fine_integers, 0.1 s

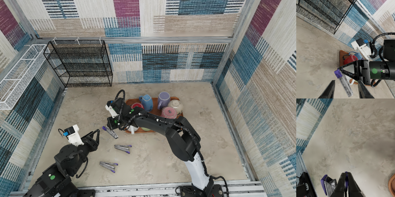R 324 150 127, 19 68 -71, 56 -67 -49, 6. L 240 194 201, 94 -28 -22, -9 -79 60, 40. Camera -123 -58 883, 64 -1 -77, -3 -100 -2
32377,14962,12697,-23330,-6356,-5141,553,23972,19359,20128,20481,3941,14834,4018

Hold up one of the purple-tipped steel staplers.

34181,13171,15808,-23282,-3928,-5839,0,23225,16744,21345,19186,4587,14813,3972
